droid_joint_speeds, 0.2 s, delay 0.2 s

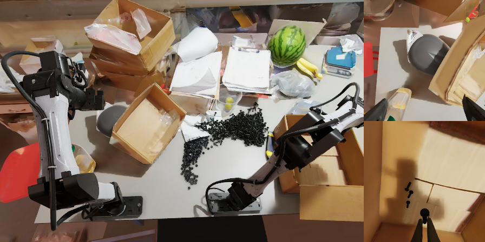R joints -62 112 97 -75 0 -67, 174 -560 122, 1 -1 -100, 10 -100 1, 5. L joints 13 77 99 -84 6 11, 273 280 312, 48 2 -88, 3 -100 -1, 92. Camera -177 -34 865, 55 0 -83, -3 -100 -2

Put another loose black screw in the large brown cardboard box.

[0.03, 0.08, -0.25, 0.33, 0.00, 0.02, 1.00, 0.00, 0.00, 0.00, 0.00, 0.00, 0.00, 0.00]
